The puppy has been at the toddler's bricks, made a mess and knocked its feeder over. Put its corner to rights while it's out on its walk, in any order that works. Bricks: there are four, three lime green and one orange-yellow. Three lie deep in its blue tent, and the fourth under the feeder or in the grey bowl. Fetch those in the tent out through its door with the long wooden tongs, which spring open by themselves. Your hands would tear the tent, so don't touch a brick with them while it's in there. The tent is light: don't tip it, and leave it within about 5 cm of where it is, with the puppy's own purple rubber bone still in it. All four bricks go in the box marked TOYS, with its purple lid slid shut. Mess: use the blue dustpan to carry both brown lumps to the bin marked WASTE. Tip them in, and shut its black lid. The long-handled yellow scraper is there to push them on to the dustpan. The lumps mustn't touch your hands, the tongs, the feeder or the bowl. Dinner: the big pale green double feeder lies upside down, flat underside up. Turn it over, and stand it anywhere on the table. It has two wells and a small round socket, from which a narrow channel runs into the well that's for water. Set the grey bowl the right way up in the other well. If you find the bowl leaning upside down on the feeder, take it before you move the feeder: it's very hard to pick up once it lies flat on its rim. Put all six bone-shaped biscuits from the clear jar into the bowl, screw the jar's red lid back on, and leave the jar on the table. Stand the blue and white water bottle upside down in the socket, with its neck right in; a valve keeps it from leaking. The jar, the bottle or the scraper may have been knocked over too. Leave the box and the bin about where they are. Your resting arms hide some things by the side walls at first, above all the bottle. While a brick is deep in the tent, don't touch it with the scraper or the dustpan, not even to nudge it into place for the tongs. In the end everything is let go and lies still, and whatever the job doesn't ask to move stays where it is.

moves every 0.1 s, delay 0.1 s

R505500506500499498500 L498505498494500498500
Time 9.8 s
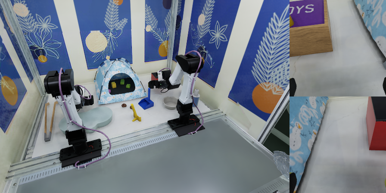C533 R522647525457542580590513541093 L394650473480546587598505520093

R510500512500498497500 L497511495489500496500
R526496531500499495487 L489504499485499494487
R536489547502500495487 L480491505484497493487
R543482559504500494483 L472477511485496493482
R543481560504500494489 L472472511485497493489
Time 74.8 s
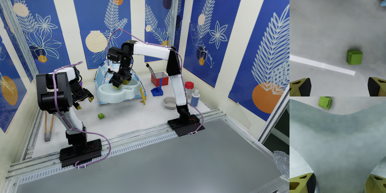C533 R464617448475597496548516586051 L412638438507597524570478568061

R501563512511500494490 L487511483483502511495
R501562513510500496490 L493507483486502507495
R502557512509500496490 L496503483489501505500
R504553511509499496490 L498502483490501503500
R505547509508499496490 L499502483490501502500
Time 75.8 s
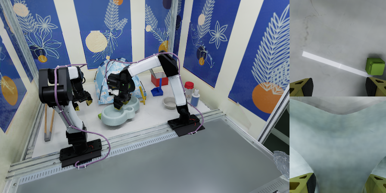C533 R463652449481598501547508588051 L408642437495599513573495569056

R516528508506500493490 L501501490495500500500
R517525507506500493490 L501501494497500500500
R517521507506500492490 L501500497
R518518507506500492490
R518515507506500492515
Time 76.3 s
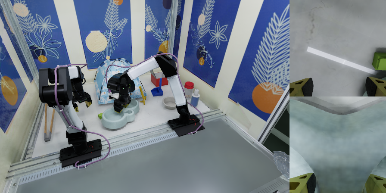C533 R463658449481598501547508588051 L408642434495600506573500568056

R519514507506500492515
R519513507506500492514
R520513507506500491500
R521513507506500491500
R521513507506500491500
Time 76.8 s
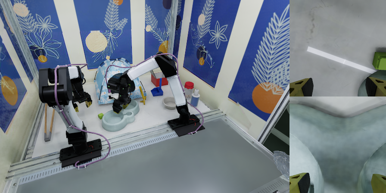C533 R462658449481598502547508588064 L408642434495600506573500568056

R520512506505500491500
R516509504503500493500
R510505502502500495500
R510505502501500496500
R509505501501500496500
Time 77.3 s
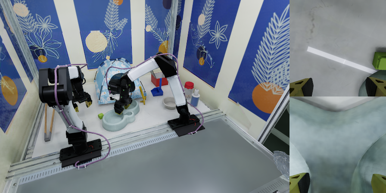C533 R465660451484599506547502588064 L408642434495600506573500568056

R508504501500501497500
R504502500
hold
hold
hold
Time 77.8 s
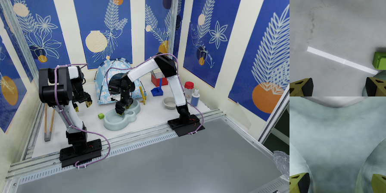C533 R467662451487599507547500588064 L408642434495600506573500568056

hold
R505493498499500498500
R510486497499500496500
R512469497499501496500
R510451497
R518446505501507502500
R529446511502512505500
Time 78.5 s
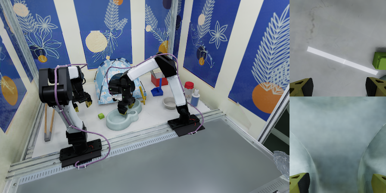C533 R473659450497600505547497588064 L408642434495600506573500568056

R549456519503517503491 L507502504499499498500
R565470524503521500491 L513503507498498496500
R574481528503522496488 L527507515495500494500
R575484527503522496493 L538511521492500491500
R572483526503521497491 L544514523490501490495
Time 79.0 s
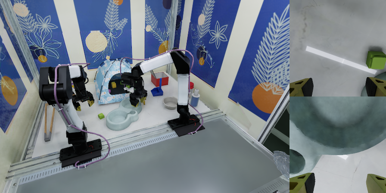C533 R495649456503600507563493577052 L413643437496600505574499567056

R572483525504521497494 L543514522490501490495
R568484524504519497491 L535517519492501492500
R565486523504518497494 L528520515494501493500
R553488519504514498494 L518526508496500495500
R544489516504511499500 L511530506498499496500
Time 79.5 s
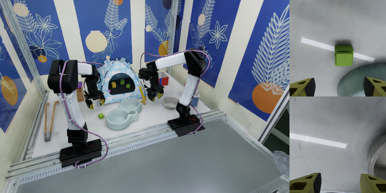C533 R524646466513599507582486556039 L426648446504600497577499564052

R529490511504507500500 L507533503
R519491509504505501500 L505538495497499498500
R510492505503502502500 L505537491495500498500
R505492504503500503500 L505534491496500498500
R502492503503500503500 L504529492496500498500
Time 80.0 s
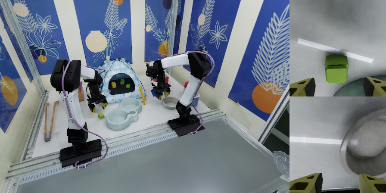C533 R533645469516598506587483547038 L428656448505600497577498564052

R501492503504500503500 L504527490495500498500
R501492502503500503500 L503522489495500498500
R501492502503500503500 L503520487494500499500
R501493502503500502500 L503516487494500499500
R501496502 L503514488494500499500
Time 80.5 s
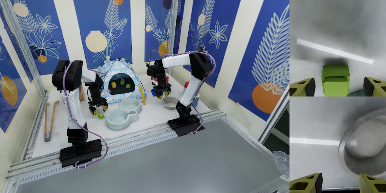C533 R534644469515599507587484547038 L429662448505600498577497564052

R500498502 L502513488494500499500
L501513487494500499500
L501513487494500499500
L501513488494500499500
L501511489495500499500
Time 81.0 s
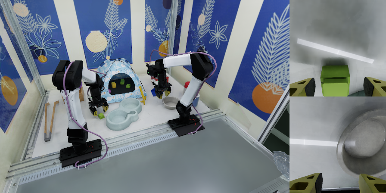C533 R534644469515599508587483547038 L429663447505600496577498564052

L501506493497500499500
L501502497
hold
hold
hold
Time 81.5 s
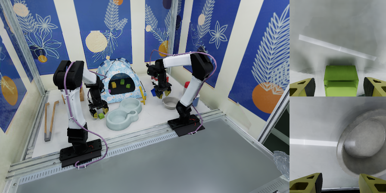C533 R534644469515599508587483547038 L429665445506600493577500564052

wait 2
R498504503501500502500 L500500500500500500463
R497509505502499503500 L500500500500500500463
R499521506503499503500 L499500500500500500480
R501532505503499503500 L500500500500500500485
R503536503 L500500500500500500485
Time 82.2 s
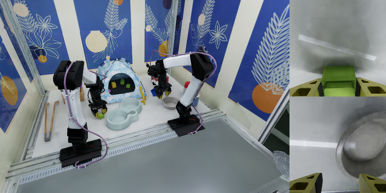C533 R535646470514599509587483547038 L429665445506600493577500564031

R501533505502499502500 L499500500500500500485
R499527506502499502500
R499524505
R501520502500500500500
R502518499
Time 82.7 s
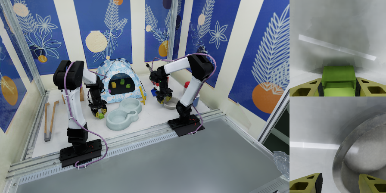C533 R537656470513599510587484547038 L429665445506600493577500564031

R501513499
R501511499
R501509500
R501509499
R501509499
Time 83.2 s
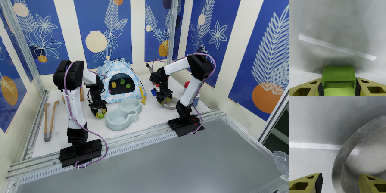C533 R537657470513599510587484546038 L429665445506600493577500564031

R501509499
R501508499
R500505499
R499502500
hold
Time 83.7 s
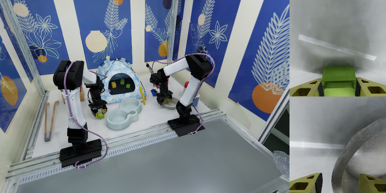C533 R538659470514599509587483547038 L429665445506600493577500564031

hold
hold
hold
R500500499499500500463 L500492496498501500490
R500500499500500500463 L499483492497503500490
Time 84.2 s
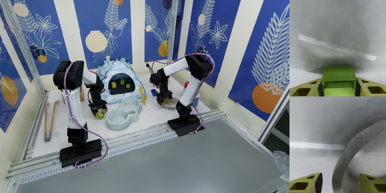C533 R538659470514599509587484547026 L429665445506600493577500564031

R500500499500500500485 L486472502499506502490
R500500499499500500488 L473460514502510503490
R500500499499500500488 L454454534508512505490
R500500499499500500488 L440456542511513506490
L434461541510514508490
